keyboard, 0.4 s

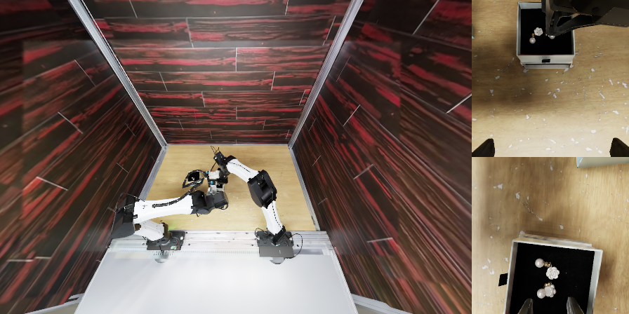R -117 799 428, -37 93 -2, -7 -1 100, 28. L -129 756 299, 4 82 57, 100 0 -7, 88. Camera 893, 0 78 63, 100 1 0

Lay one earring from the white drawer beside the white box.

R> f10 x1
